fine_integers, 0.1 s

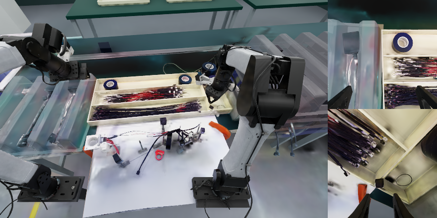R 368 -341 104, 2 0 -100, 69 -72 2, 36. L 405 273 211, 52 5 -85, 10 -99 0, 94. Camera -72 -104 626, 59 0 -81, 0 -100 0
36776,-34103,10354,29028,11719,258,3608,40460,27261,21120,-29968,-1527,-8415,9408

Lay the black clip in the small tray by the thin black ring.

36194,-34076,9918,29137,11739,-134,3502,40451,27256,21121,-29974,-1524,-8390,9460
